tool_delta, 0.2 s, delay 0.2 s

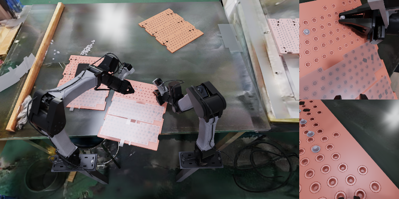R 41 910 585, -61 50 62, 71 -1 70, 11. L -90 784 512, 63 77 10, 68 -49 -55, 20. Camera 932, 1 86 51, 100 -1 0

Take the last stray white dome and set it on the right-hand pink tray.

R497500499500499502514 L508508487498503502499
